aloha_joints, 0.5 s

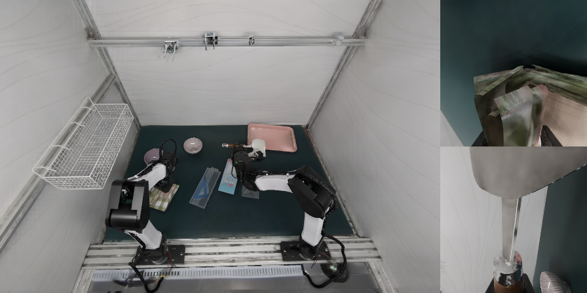R joints 44 108 58 40 40 97, 443 -37 179, 99 5 -15, -15 0 -99, 18. L joints -3 93 54 -44 -24 18, 291 356 46, 13 40 -91, -32 -85 -42, 44. Camera -136 63 877, 64 -2 -77, -2 -100 0
[-0.050, 1.625, 0.936, -0.766, -0.424, 0.310, 0.47, 0.771, 1.886, 1.010, 0.691, 0.694, 1.692, 0.19]

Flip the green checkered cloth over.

[-0.044, 1.625, 0.939, -0.760, -0.391, 0.336, 0.47, 0.768, 1.885, 1.010, 0.701, 0.687, 1.693, 0.09]
